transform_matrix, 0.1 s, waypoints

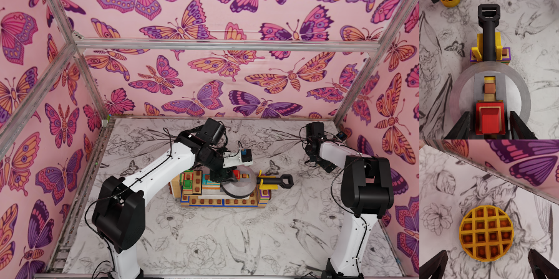R 475 -424 59, 34 -61 -71, -87 -49 1, 93. L 317 -19 180, 6 -64 -76, -100 2 -9, 46. Camera -116 71 879, 64 -1 -77, 0 -100 1
right matrix: 0.358 -0.870 0.338 0.475 -0.618 -0.492 -0.613 -0.424 0.700 0.011 -0.714 0.059; gripper: 0.093
left matrix: -0.076 -0.995 0.058 0.317 -0.765 0.021 -0.644 -0.019 0.640 -0.093 -0.763 0.180; gripper: 0.046

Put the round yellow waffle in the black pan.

right matrix: 0.363 -0.870 0.334 0.475 -0.617 -0.493 -0.613 -0.424 0.698 0.016 -0.716 0.059; gripper: 0.094
left matrix: -0.079 -0.996 0.051 0.316 -0.764 0.027 -0.644 -0.019 0.640 -0.090 -0.763 0.179; gripper: 0.041
